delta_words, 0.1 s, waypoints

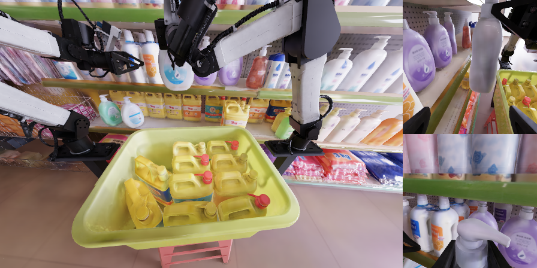R -100 -40 517, -26 -20 95, 97 -3 26, 36. L -254 62 534, 97 11 20, 20 -1 -98, 94. Camera 495, 1 61 79, 100 -2 0

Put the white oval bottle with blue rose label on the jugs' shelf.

R up 2 tipaway 0 close 36 L right 5 up 11 near 16 cw 5 tipright 2
